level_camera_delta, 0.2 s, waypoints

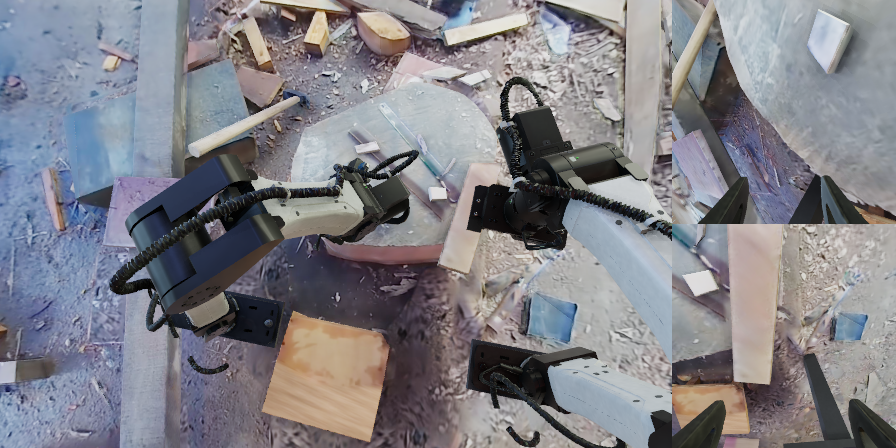R 209 646 132, 3 100 1, 97 -3 -25, 86. L -115 745 189, -43 84 33, 71 55 -45, 51. Camera 991, -9 97 21, 100 10 0

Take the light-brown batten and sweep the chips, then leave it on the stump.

R460557487492512502499 L417500524528511529499
